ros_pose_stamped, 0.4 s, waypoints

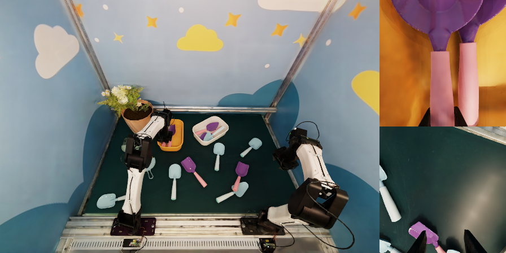R 263 -422 146, 17 -7 -98, -93 -35 -14, 44. L 454 204 48, 6 3 -100, -13 -99 -4, 23. Camera -116 70 872, 65 -3 -76, 0 -100 3
right_pose: {position: {x: 0.2635, y: -0.4223, z: 0.1462}, orientation: {x: -0.817, y: 0.569, z: -0.092, w: 0.019}}
right_gripper: {position: 0.0438}
left_pose: {position: {x: 0.4543, y: 0.2036, z: 0.0478}, orientation: {x: -0.997, y: 0.067, z: -0.028, w: 0.016}}
left_gripper: {position: 0.0231}

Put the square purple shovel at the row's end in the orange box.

right_pose: {position: {x: 0.2635, y: -0.4223, z: 0.1462}, orientation: {x: -0.817, y: 0.569, z: -0.092, w: 0.020}}
left_pose: {position: {x: 0.4559, y: 0.2034, z: 0.0544}, orientation: {x: -0.997, y: 0.066, z: -0.043, w: 0.017}}
left_gripper: {position: 0.0083}
